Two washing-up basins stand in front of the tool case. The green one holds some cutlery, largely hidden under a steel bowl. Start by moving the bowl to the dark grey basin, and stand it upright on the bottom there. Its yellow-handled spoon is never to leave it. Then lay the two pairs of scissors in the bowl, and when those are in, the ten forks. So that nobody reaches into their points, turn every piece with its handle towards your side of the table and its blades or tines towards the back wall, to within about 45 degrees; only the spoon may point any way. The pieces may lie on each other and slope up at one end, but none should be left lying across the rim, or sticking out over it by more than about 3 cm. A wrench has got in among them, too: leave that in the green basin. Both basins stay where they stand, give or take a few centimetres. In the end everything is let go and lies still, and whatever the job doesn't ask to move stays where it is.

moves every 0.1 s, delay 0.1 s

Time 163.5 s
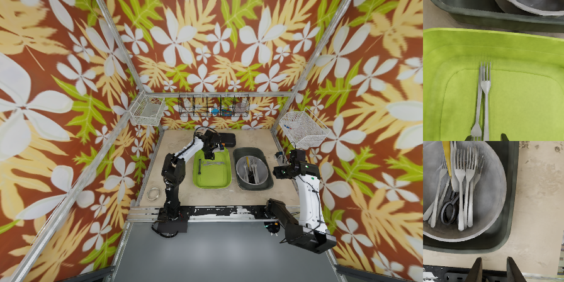C551 R598677326496593536600501508025 L502698367537593502508499400029

L503502502
L502501500
hold
hold
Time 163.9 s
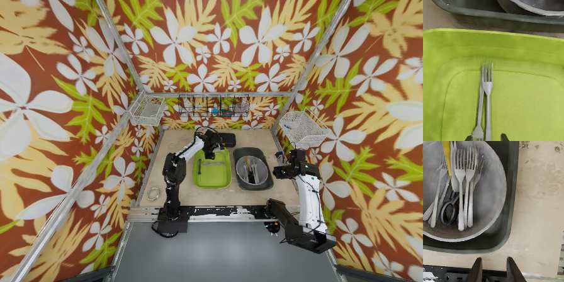C551 R598677326496593536600501508025 L503698368537593502508499400029

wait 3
L505511501
L510522501
L518540502500499500500
L522554502
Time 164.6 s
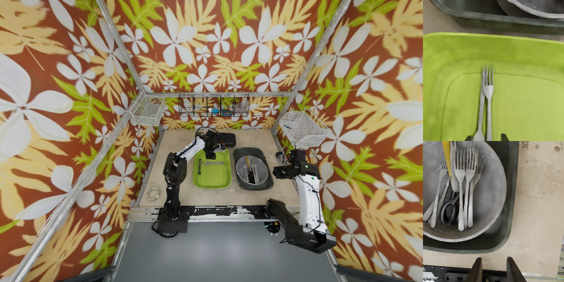C551 R598677326496593536600501508025 L505700368537593503508500400029

L520555502
L518547505
L512531506502497498500
L509520506503498498500
